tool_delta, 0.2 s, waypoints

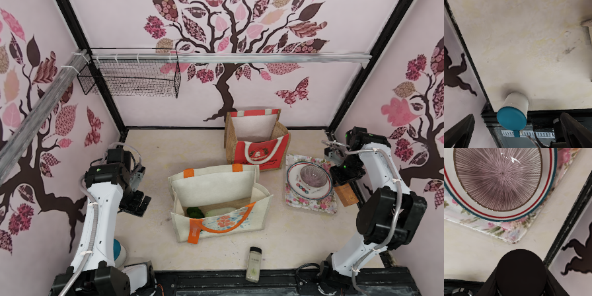R 465 737 446, 9 100 3, 95 -9 31, 43. L -304 701 326, -19 97 13, 95 22 -23, 95. Camera 896, 1 77 64, 100 -2 0

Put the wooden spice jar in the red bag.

R526485460498514497489 L486500508499490504501
